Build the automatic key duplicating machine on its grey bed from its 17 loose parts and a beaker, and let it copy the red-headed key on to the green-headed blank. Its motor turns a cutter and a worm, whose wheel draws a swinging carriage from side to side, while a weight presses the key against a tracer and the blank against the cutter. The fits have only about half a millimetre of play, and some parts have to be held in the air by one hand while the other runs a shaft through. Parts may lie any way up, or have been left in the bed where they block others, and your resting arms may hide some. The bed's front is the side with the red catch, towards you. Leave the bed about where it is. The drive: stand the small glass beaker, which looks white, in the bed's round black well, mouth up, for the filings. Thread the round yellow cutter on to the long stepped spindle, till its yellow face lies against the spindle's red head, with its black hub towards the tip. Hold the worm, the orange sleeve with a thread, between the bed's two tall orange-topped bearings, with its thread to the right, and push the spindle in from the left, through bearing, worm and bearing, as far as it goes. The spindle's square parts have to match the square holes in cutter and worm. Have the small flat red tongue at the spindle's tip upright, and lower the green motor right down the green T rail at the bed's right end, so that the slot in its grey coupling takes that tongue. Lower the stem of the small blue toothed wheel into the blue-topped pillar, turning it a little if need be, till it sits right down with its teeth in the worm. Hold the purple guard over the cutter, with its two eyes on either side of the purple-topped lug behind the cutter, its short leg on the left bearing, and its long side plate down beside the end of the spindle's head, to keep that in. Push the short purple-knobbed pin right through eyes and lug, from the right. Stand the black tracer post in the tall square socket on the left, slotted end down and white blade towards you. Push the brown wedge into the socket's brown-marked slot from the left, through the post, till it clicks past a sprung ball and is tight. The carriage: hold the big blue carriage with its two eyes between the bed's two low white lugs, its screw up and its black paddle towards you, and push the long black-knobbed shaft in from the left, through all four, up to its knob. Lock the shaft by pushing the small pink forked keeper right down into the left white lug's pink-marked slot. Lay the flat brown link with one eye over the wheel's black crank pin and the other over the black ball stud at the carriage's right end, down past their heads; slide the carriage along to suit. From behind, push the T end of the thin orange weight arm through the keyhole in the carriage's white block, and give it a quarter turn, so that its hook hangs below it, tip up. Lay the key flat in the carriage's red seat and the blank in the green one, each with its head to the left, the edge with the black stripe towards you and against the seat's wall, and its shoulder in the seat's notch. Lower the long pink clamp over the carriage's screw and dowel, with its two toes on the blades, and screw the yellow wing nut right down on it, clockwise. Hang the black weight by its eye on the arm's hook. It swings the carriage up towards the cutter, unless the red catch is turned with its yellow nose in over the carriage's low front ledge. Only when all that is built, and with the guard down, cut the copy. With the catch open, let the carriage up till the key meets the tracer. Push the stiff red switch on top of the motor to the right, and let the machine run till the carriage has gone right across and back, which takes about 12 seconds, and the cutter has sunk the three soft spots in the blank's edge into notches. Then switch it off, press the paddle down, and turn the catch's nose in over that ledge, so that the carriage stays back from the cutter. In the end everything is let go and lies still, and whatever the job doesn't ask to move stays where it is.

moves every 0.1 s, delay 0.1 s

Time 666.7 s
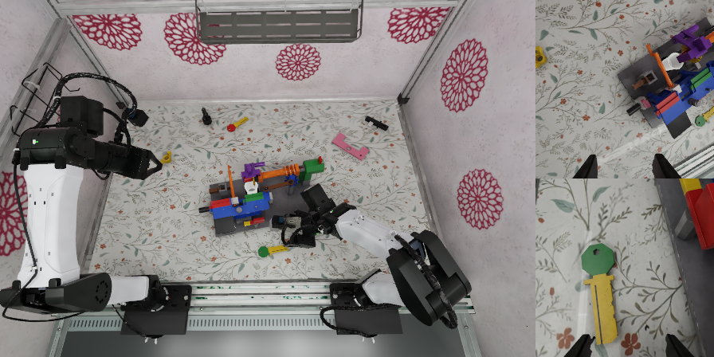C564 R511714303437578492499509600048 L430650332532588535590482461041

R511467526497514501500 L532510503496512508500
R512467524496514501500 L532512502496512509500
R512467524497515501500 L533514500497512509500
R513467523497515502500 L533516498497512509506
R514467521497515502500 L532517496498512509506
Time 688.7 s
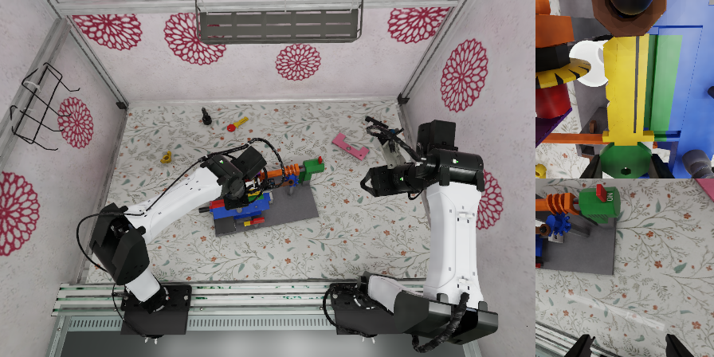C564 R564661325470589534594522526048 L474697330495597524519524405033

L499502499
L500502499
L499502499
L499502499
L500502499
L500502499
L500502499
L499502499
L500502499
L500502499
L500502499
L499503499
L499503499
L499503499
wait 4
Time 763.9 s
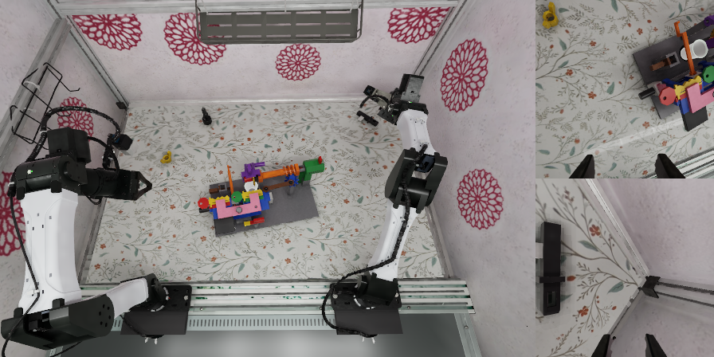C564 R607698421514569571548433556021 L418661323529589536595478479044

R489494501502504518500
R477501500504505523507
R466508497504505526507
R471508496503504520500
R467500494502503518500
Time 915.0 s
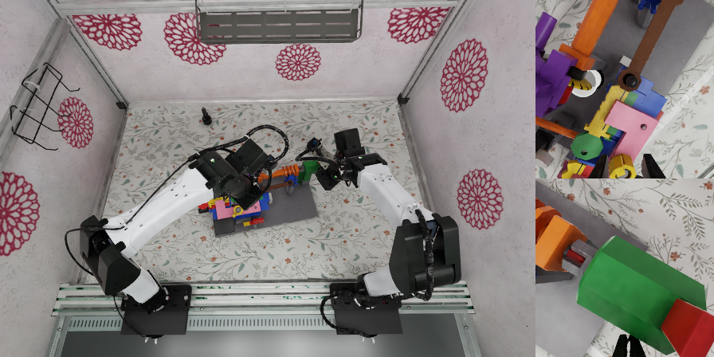C564 R538698349468588535573500568000 L486682325518596521569503428026

L495486503499469495511
L495486503499469495507
L494487503499469495511
L494487503500470496507
L494488503500470496511
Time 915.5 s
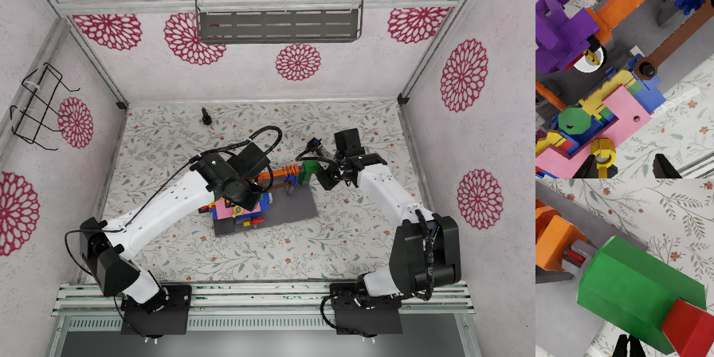C564 R538698349468588535573500568000 L485682322514597520590496456043

L494488503500470496508
L493488503501469496512
L493488503501469496509
L493489502501469497510
L492490502501469497506
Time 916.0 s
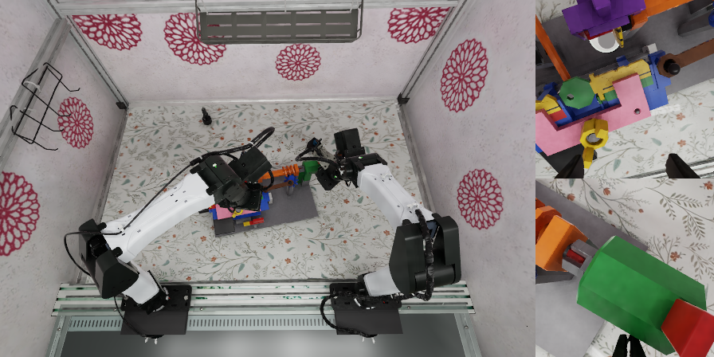C564 R538698349468588535573500568000 L484681319511597520599492489060

L492491503501469497500
L492491503502469497500
L491491503502469497500
L491492502502469498500
L490493502502469498500
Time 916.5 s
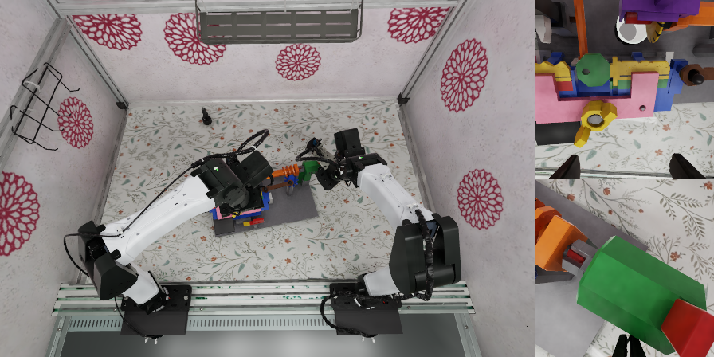C564 R538698349468588535573500568000 L482681317507598520596488524064

L490494502502469498500
L490495502502469498500
L489496502502469499500
L488498502502470499500
L488500502503470499500
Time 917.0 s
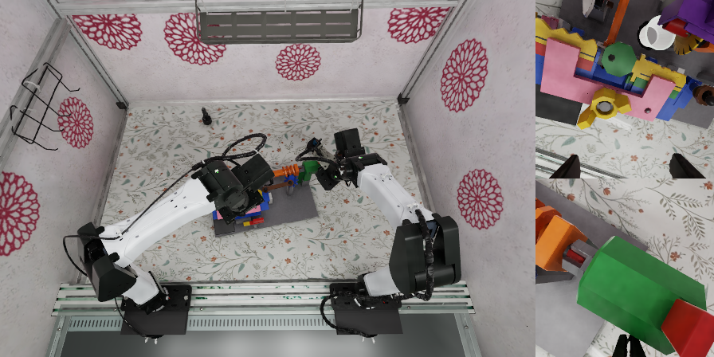C564 R538698349468588535573500568000 L481681316504598520582485556064

L488502502503470499500
L488503502503470499500
L490508505504474499500
L492510507504479499500
L494508508504486500500
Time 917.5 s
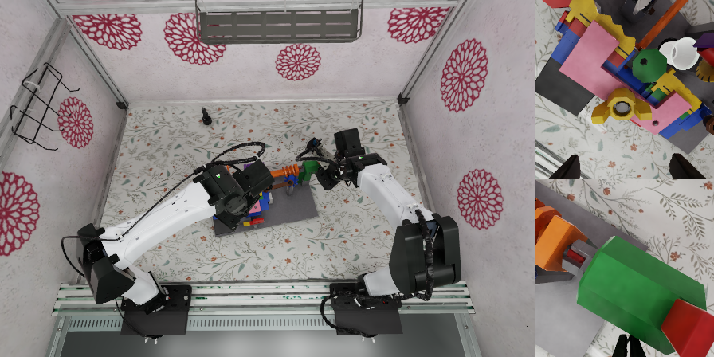C564 R538698349468588535573500568000 L479683314499598521559484579064

L495506509504491500500
L495505510504494501500
L493506509503496502500
L492506509502497502500
L491506509502497503500
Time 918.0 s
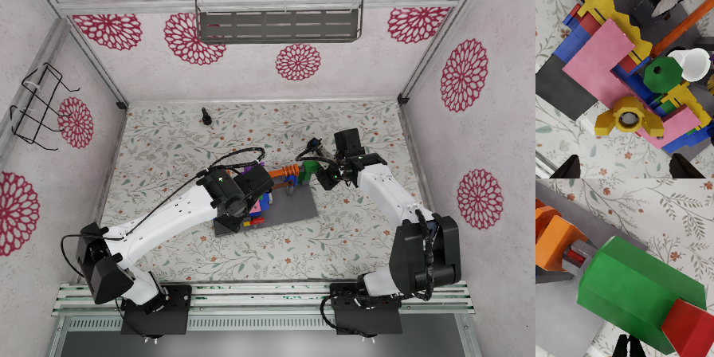C564 R538698349468588535573500568000 L478687314498598521552483584064

L491506509502498503500
L492503508502498503500
L493501509502498503500
L493500509503498502500
L493500509503498502500
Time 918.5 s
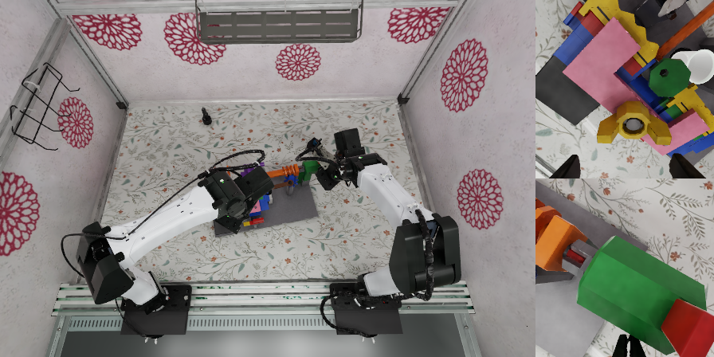C564 R538698349468588535573500568000 L478689314498598521552483584064

L493500509502498503500
L493498508502498503500
L494498508502499502500
L496498506
L499498504
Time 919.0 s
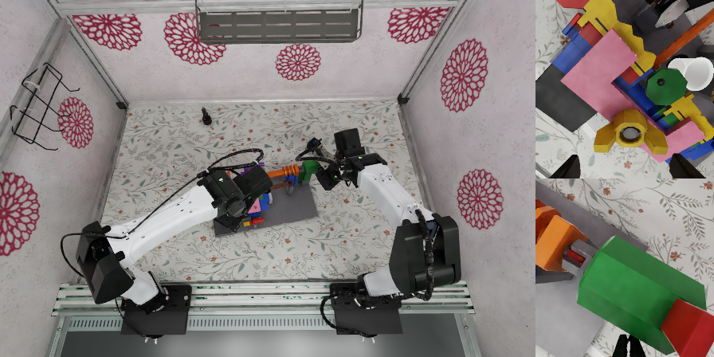C564 R538698349468588535573500568000 L477689316496597522550482585064

L500498502
L501499501
hold
hold
hold
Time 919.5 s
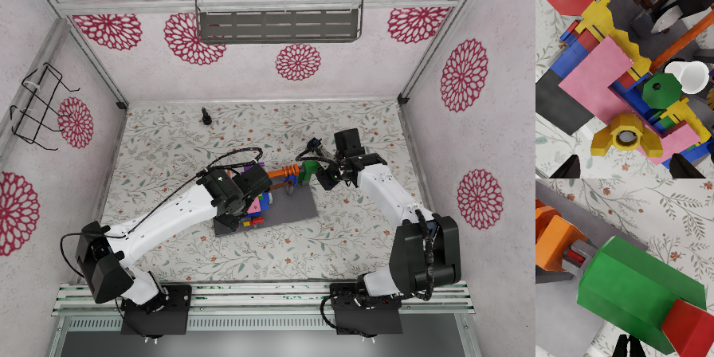C564 R538698349468588535573500568000 L476689316496597523550482584064

L501503502
L502507504501501499500
L502507503
L501510502
L499513501
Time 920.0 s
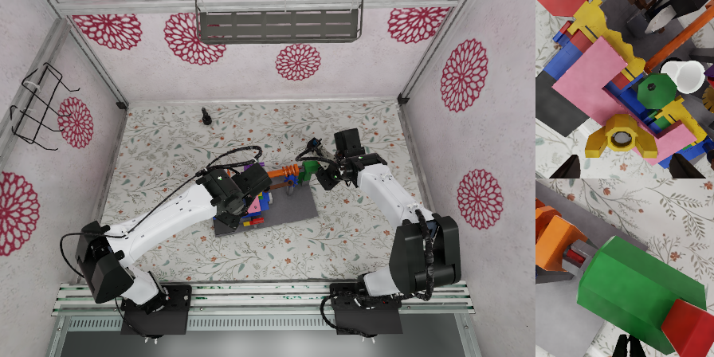C564 R538698349468588535573500568000 L477689317497597524551480584064

L498513500
L497514500499500502500
L496515499498500503500
L495516499498500503500
L496514499498500503460
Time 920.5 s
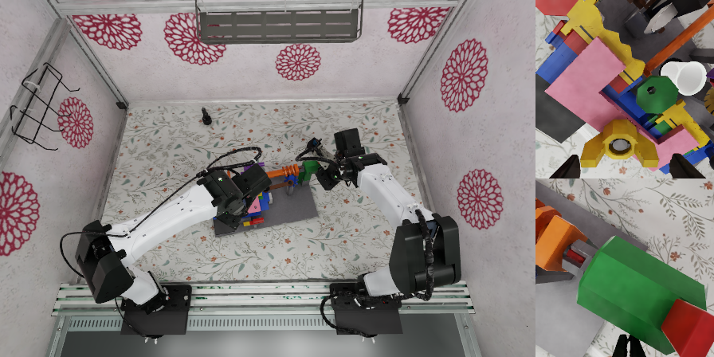C564 R538698349468588535573500568000 L477691318498597525551480584064

L496513498498500503460
L498511499499500502460
L498511499499500502460
L498511499499500502460
L498511499
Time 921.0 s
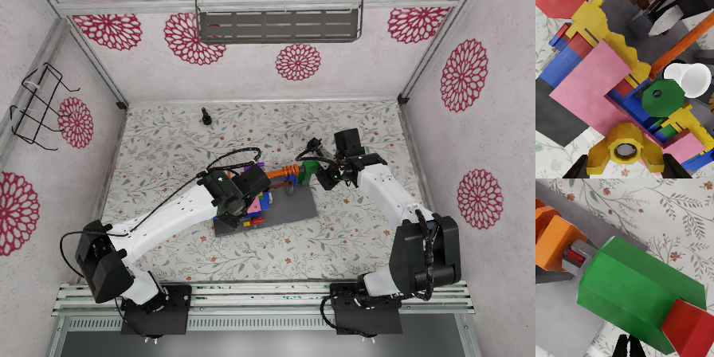C564 R538698349468588535573500568000 L476692318497597524551481584051

L498510500
L498510500
L498510500
L498510500
L498510500
L498510500
L498510500
L498510500
L498510500
L498510500
L498510500
L498510500
L498508499498508504490
L498506497497516506490
L499504498496522507490
L500501500496525507490
L500501499497523507490
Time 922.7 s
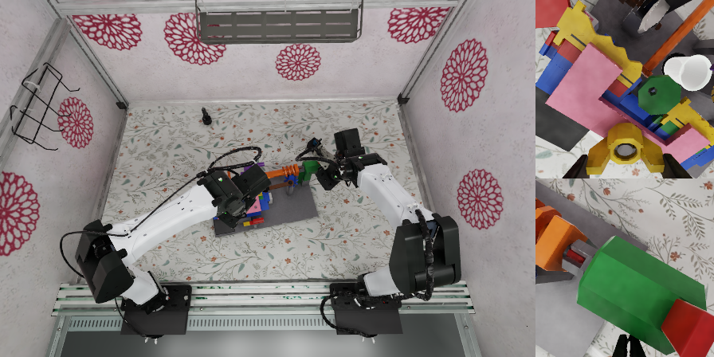C564 R538698349468588535573500568000 L476692318497597524563484576051

L501501498497520506490
L501501498497518505490
L502501498497517505490
L501501498497520505490
L501501498497523506490
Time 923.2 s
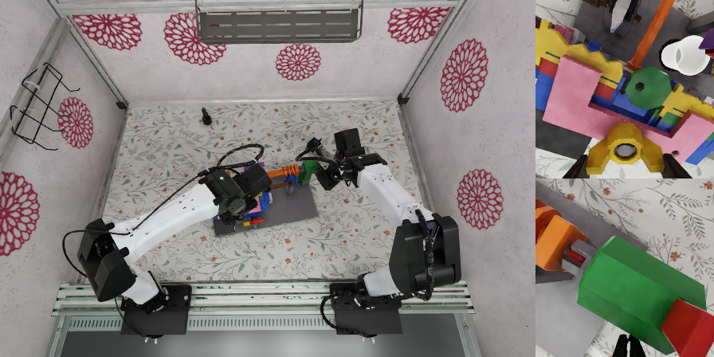C564 R538698349468588535573500568000 L476692318496597523580490559051

L501502498498526507490
L501502498497527507490
L502501498498525507490
L502502497498523506490
L502502497498518505490
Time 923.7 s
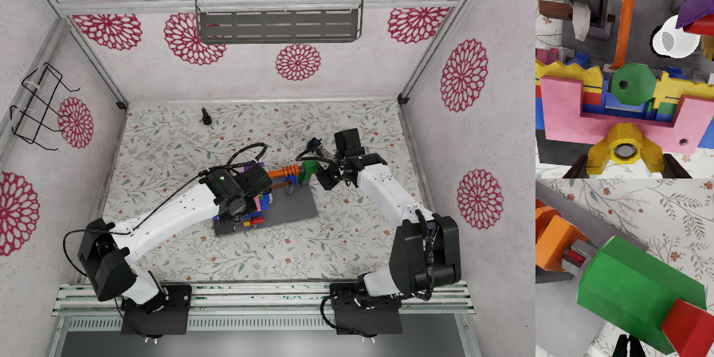C564 R538698349468588535573500568000 L476692317496597523594496533051

L502502498498514504490
L501502498498509503490
L502501498498506502490
L502502497498503502490
L502501497
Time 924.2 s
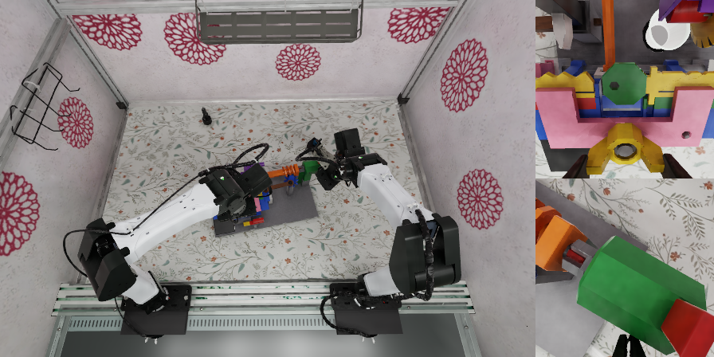C564 R538698349468588535573500568000 L476692317496597523598499520051

L502501497
L501501498
L501502498
L500502499
L500502499
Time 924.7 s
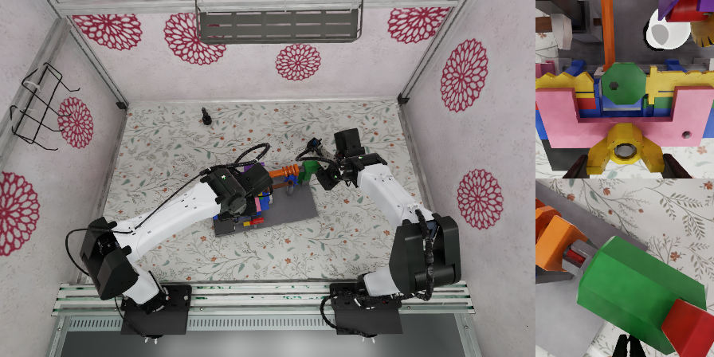C564 R538698349468588535573500568000 L477692317495597522598501520051

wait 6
L500501499500507501490
L501501500500514502490
L499501501500517503490
L498501502500518503490
L498501501500516503490
L499501500500514503490
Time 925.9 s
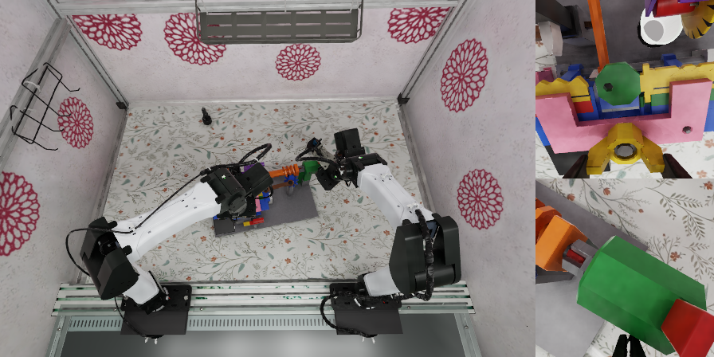C564 R538698349468588535573500568000 L477692317495598522600503509051

L499501500500511502490
L499501500500509501490
L499501500501507501490
L499501500501507501490
L499501500501506501490
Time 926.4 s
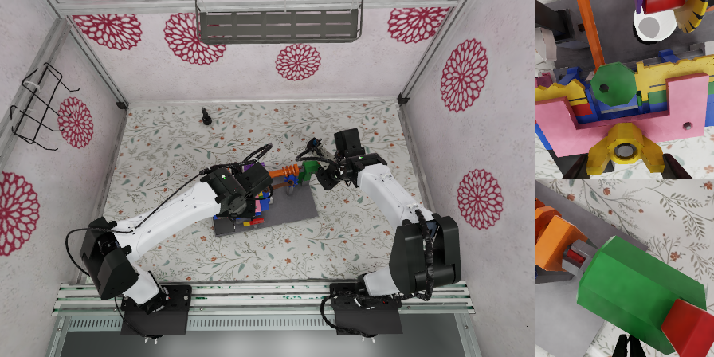C564 R538698349468588535573500568000 L477692317495598521600504502051

L498501501501505501490
L499501501501504501490
L499501500501503501490
L499501500501503501490
L499501500501509502490
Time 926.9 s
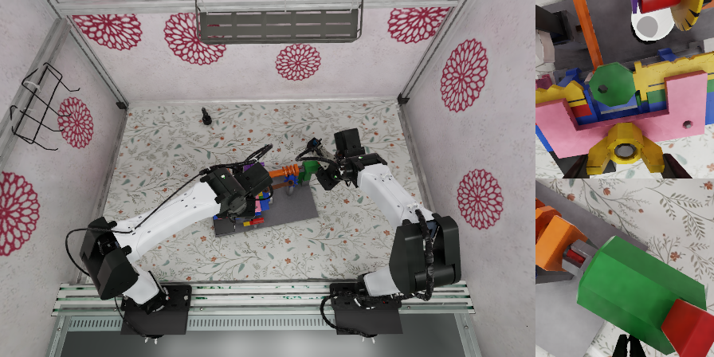C564 R538698349468588535573500568000 L477692317496598521600505500051

L500501499501515504490
L500501499501518504490
L499501500501519505490
L499501500501518505490
L500501500501517505490
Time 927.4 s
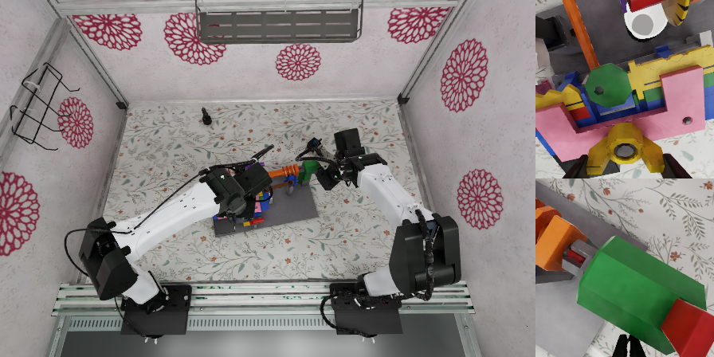C564 R538698349468588535573500568000 L477692317496598521599506492051

L500501500501515504490
L500501500501514504490
L499501500501514504490
L500501500501514504490
R501500496 L500500500500507502490
R503499492 L499500500500500500490
R504498489
R505496486
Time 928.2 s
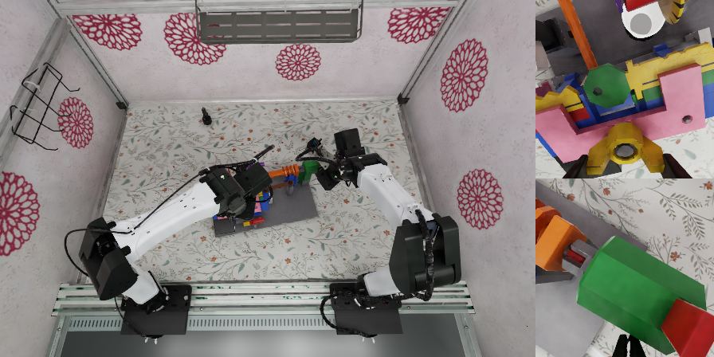C564 R538698349468588536574499568000 L477692317496598521599506490051

R505497486 L500500500500501500514
R504500487 L500500500500501500514
R504505486495500499500 L500500499500501500513
R504510482493500498500 L501497501
R505511481492500498500 L502494501502497498500
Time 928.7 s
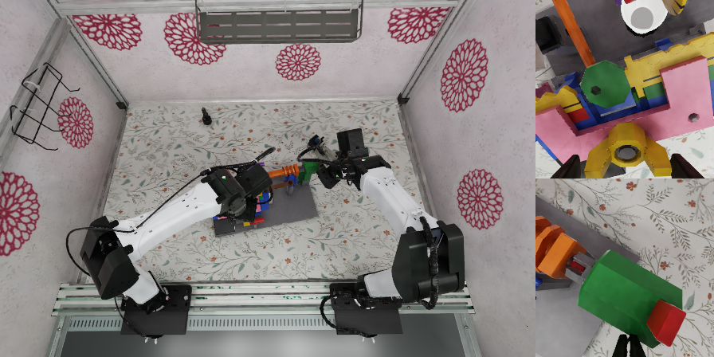C564 R539695351467584542574496567000 L476694317495598520599508486063

R505511481492500498500 L502494502502497498500
R505511481492500498500 L502494501502497498500
R504511482492500498500 L502494502501497498500
R504509484493500499500 L502495502501498498500
R503507488494500499500 L502495502
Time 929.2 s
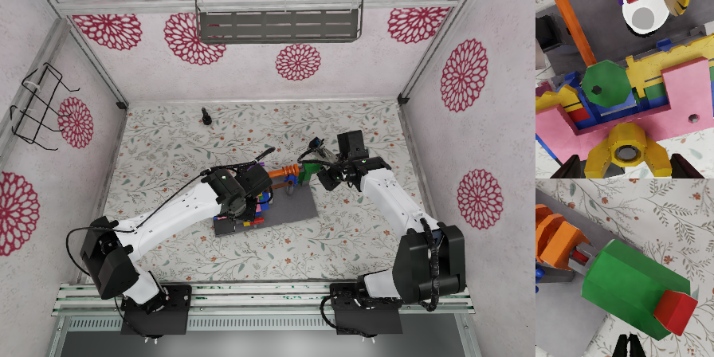C564 R539696349467586540574497567000 L476693317495598520599508488063

R502504492496500499500 L501495501
R500502496 L501496501
L501497500
L500497500
L499498500
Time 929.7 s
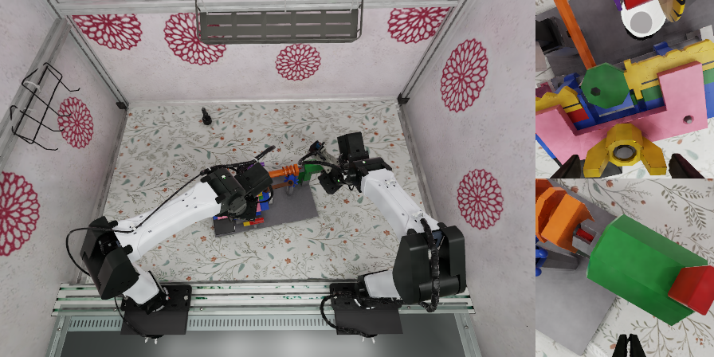C564 R540697346468588535574500567000 L477693317495598521599507489063

hold
L497490494499500501500
L494481488498500503500
L500470493499500501500
L507464498501501499500
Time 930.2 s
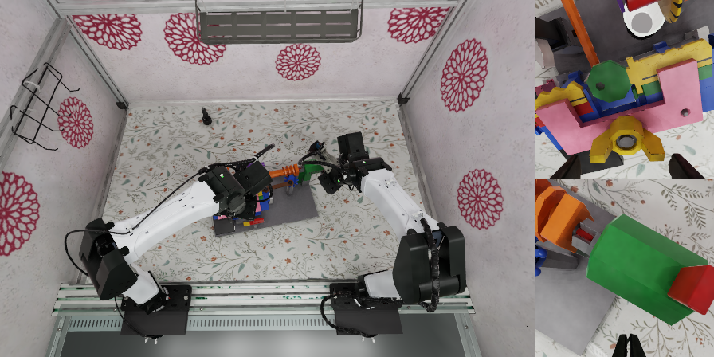C564 R540697346468588536574500567000 L476689317496598521599507489063

L505475499
L507481506500502499496
L509485512500502499500
L516480520502503496500
L515489517501503497500
